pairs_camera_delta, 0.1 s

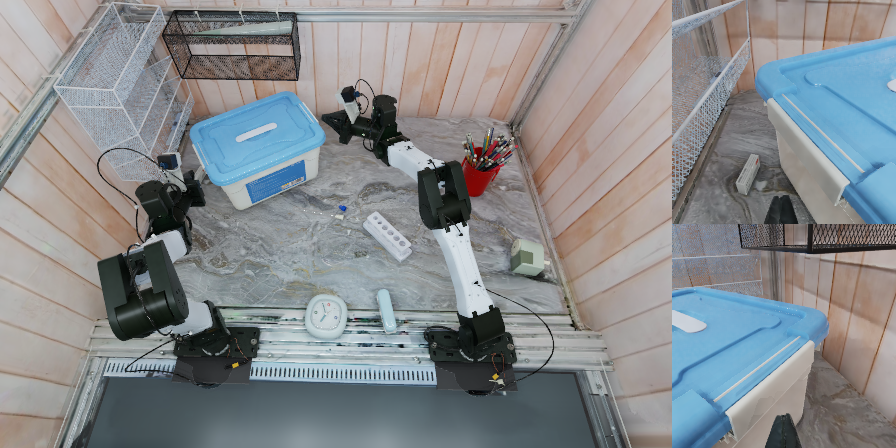R -30 -305 1014, -91 -31 27, 40 -77 50, 0. L -377 -127 915, 0 -72 69, 100 -2 -3, 0. Camera 880, -1 -52 -86

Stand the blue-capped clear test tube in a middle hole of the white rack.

R: position x=+3 y=-2 z=-7 rotation rx=+1.4 ry=-0.3 rz=-0.4 | L: position x=+2 y=-6 z=-9 rotation rx=+2.0 ry=-0.6 rz=+0.9
